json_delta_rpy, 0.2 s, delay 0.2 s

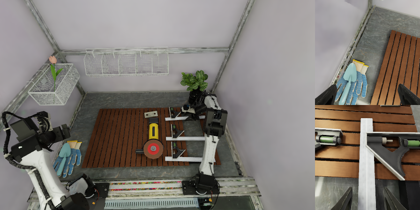R 439 -284 45, -2 71 -71, 100 4 1, 49. L 217 426 270, 66 23 -72, 34 -94 0, 94. Camera -123 -64 883, 63 -2 -77, -3 -100 0

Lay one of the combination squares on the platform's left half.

{"right": {"position": {"x": 0.3, "y": -0.3, "z": -0.3}, "grip": 0.53}}
